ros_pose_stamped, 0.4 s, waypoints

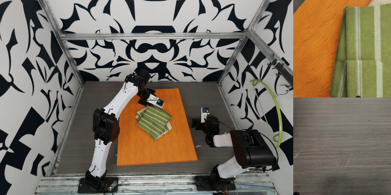R 368 -304 45, 85 -2 -52, -1 -100 2, 93. L 391 7 184, 3 -52 -85, -77 54 -35, 24. Camera -125 68 897, 62 -2 -78, -2 -100 1
right_pose: {position: {x: 0.3676, y: -0.3039, z: 0.0453}, orientation: {x: 0.872, y: 0.000, z: 0.489, w: 0.012}}
right_gripper: {position: 0.0926}
left_pose: {position: {x: 0.3910, y: 0.0065, z: 0.1839}, orientation: {x: 0.411, y: -0.871, z: 0.251, w: 0.102}}
left_gripper: {position: 0.0238}

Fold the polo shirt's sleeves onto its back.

left_pose: {position: {x: 0.3903, y: 0.0008, z: 0.1579}, orientation: {x: 0.407, y: -0.870, z: 0.257, w: 0.102}}
left_gripper: {position: 0.0236}
